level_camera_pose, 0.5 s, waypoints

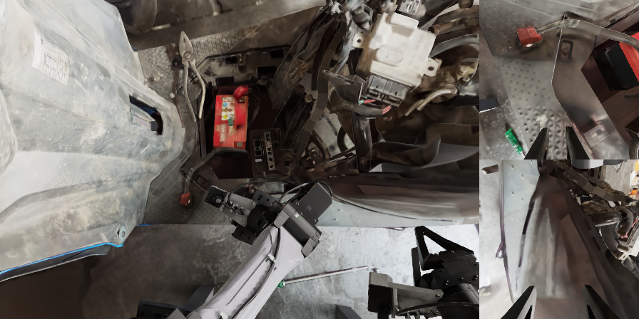R 252 559 -45, -13 69 71, -13 -73 68, 49. L -43 729 17, -48 84 27, 45 -3 89, 19. Camera 774, -6 98 16, 100 6 0
R563640239487569571487427568049 L489682254452584527545497589019

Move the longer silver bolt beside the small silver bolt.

R563640239486569571487427568049 L464673302446583517546512588027
